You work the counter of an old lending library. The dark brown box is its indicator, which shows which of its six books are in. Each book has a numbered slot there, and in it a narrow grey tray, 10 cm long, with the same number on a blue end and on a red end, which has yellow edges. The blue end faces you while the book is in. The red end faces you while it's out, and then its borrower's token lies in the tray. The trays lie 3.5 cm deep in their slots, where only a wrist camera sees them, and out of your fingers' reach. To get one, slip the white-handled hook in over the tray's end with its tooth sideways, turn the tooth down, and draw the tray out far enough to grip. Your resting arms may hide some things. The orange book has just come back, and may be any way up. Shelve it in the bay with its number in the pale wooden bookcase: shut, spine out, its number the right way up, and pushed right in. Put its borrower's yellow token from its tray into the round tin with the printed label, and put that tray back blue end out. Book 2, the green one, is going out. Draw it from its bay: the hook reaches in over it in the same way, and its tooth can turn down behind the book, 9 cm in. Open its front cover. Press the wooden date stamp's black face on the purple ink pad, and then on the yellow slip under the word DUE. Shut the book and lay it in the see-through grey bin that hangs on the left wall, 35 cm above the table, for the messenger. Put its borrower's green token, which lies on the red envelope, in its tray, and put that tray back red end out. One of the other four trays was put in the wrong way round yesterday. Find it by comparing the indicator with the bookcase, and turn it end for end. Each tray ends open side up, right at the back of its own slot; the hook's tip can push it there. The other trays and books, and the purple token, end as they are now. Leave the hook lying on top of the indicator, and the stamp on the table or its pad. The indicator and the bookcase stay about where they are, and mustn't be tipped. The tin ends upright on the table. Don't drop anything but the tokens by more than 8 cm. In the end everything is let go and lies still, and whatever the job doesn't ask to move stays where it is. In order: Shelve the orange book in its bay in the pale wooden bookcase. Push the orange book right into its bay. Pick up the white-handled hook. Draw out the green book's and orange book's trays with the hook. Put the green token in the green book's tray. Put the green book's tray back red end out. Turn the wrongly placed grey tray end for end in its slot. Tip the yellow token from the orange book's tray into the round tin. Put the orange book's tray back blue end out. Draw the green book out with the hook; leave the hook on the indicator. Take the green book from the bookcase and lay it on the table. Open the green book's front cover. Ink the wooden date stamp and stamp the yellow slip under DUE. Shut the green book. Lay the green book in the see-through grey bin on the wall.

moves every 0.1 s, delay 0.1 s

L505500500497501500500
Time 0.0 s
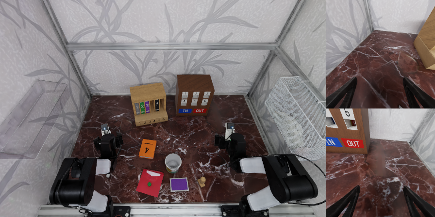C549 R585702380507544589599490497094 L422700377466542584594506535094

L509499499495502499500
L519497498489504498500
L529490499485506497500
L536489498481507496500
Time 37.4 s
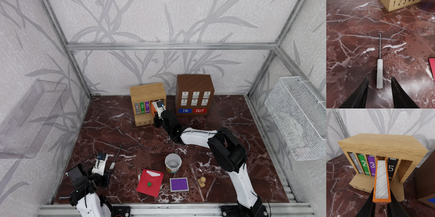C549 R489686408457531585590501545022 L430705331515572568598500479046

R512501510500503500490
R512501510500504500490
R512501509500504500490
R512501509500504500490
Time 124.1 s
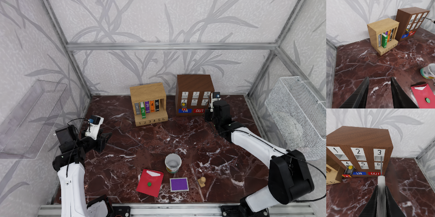C549 R562669401503546589600494500015 L434662358537550578591499458045

R499501505
R499500503
R499500502
hold
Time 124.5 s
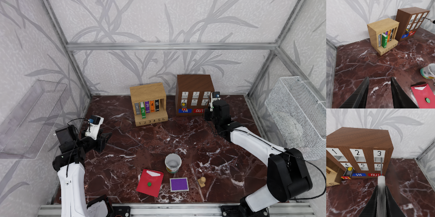C549 R562669402503545589600494500015 L434662358537550578591499458045

hold
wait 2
R499500500500499498490
R499500500500499495490
R499501500500500488490
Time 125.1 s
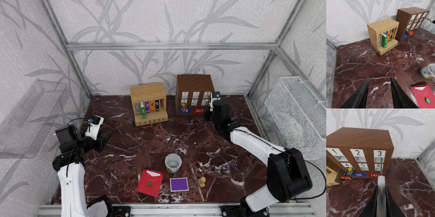C549 R562669402502545589600493501015 L434662358537550578591499458045

R499502499500500482490
R501502499500501476490
R501503498500501473490
R502502498500502472490
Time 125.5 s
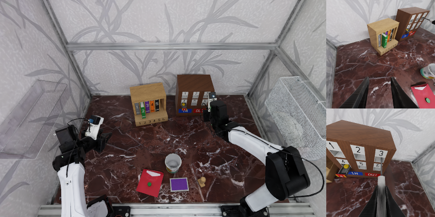C549 R562670402509543590597475502015 L434662358537550578591499458045

R504502498500503471490
R504502497500503470490
R505503497500503470490
R505503496500503470490
